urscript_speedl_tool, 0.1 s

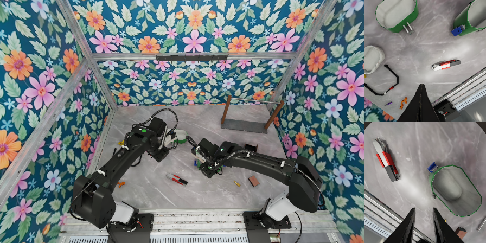R 113 780 323, -16 98 15, 69 0 73, 34. L -107 723 374, 16 97 19, 73 1 -68, 0. Camera 888, -1 78 63, 100 1 0

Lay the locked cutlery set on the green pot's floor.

speedl(in_tool([0.077, -0.112, 0.069, 0.08, 0.03, -0.32]), a=5) # right
rq_move(163) # right
speedl(in_tool([-0.058, -0.070, -0.043, 0.10, 0.02, -0.43]), a=5) # left
rq_move(254) # left
